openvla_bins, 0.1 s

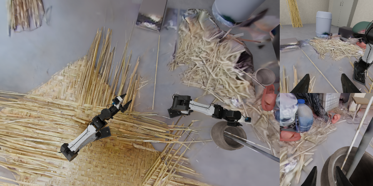R 703 207 1106, 87 38 33, -32 92 -23, 34. L -80 33 1054, 74 -64 21, 67 70 -24, 54. Camera 1480, 0 -18 -98

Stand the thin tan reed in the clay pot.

125 120 134 127 120 124 134 128 128 128 128 128 128 147
